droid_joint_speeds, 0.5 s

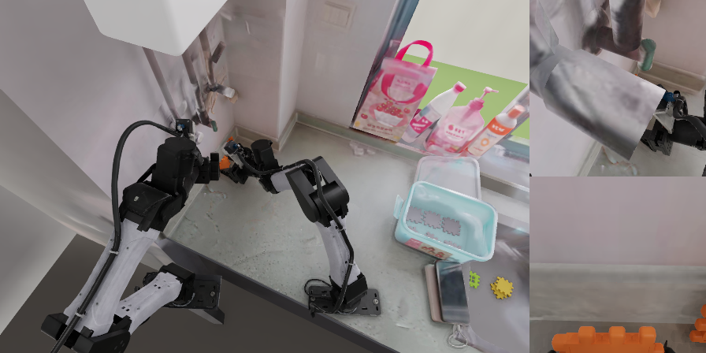R joints 33 129 70 31 -31 -15, 420 145 37, 35 85 -40, 92 -39 -1, 54. L joints -22 53 66 -49 -18 -12, 277 177 302, 84 0 -55, 0 -100 0, 92. Camera -139 -15 928, 50 2 -86, 4 -100 0

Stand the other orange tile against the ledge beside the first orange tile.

[0.01, 0.03, 0.01, 0.02, 0.00, 0.00, 0.52, 0.00, 0.00, 0.00, 0.00, 0.00, 0.00, 0.00]
